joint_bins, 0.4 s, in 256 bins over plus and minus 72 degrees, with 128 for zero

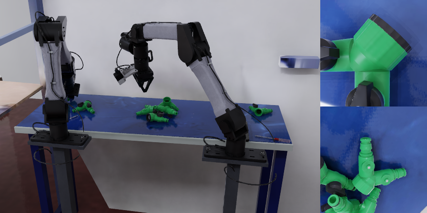R joints 56 129 124 -76 10 -67, 288 67 134, 21 3 -98, 83 53 19, 42. L joints 16 98 43 0 -6 7, 361 438 24, 51 27 -82, 24 -96 -17, 21. Camera -1010 -241 610, 91 16 -39, 18 -98 0

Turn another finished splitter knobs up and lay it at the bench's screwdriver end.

128 128 128 128 129 128 118 128 128 128 128 128 128 0
